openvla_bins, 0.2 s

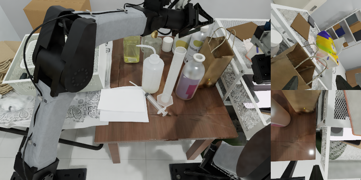R 336 -32 472, 7 28 96, 99 -11 -4, 0. L 222 -214 557, 96 3 28, 28 -6 -96, 59. Camera 554, 2 -62 -78

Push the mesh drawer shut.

138 147 123 131 129 127 0 129 129 130 128 127 129 165
